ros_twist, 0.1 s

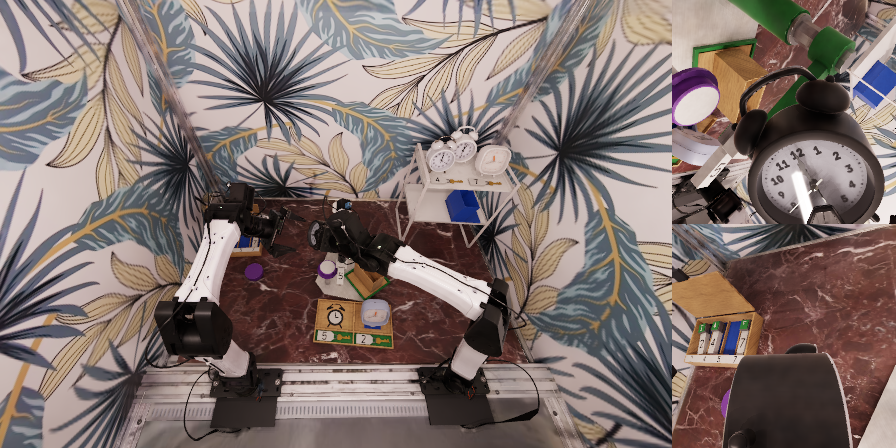R 346 83 275, 67 48 -57, 20 -85 -49, 42. L 344 165 278, 21 -80 -57, 63 -33 70, 90. Camera -94 68 887, 62 -3 -79, -1 -100 3

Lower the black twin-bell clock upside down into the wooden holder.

right_twist: {linear: {x: -0.012, y: -0.218, z: 0.128}, angular: {x: -0.32, y: 0.09, z: 0.22}}
right_gripper: {position: 0.028}
left_twist: {linear: {x: -0.030, y: -0.055, z: 0.006}, angular: {x: 0.44, y: -0.73, z: -0.64}}
left_gripper: {position: 0.082}
